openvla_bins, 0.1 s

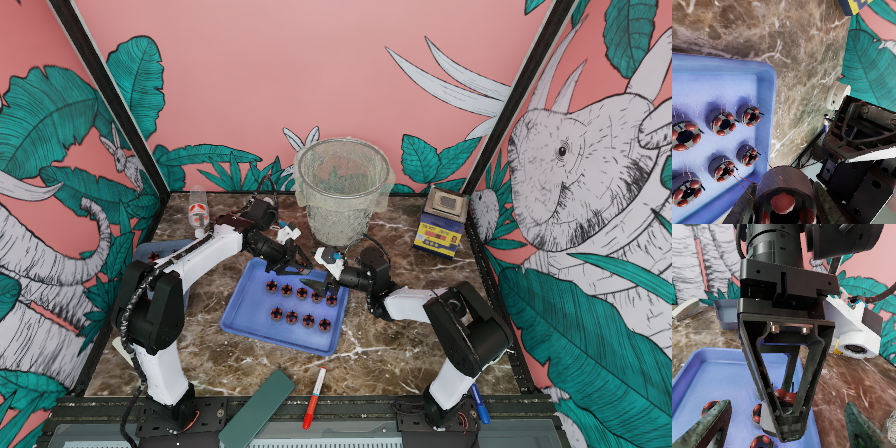R -69 116 847, -94 -18 30, 32 -80 51, 80. L -86 122 857, 74 48 46, 66 -46 -59, 35. Camera 900, 4 -63 -77

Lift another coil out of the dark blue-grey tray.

128 128 128 128 128 128 226 128 129 128 128 128 128 61
